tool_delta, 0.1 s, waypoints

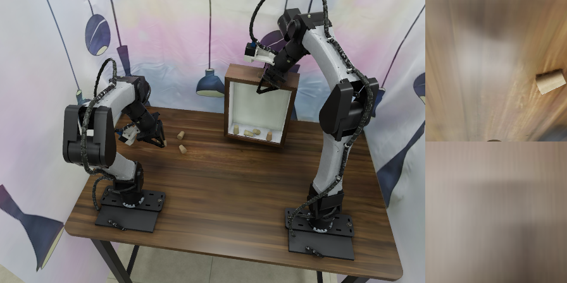R 158 581 787, -48 86 17, 26 -4 96, 73. L -166 749 686, 40 92 -1, 2 0 100, 18. Camera 860, 0 73 68, 100 0 0

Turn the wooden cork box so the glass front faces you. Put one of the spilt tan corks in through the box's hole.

R516497507506514485459 L500501500499500499482
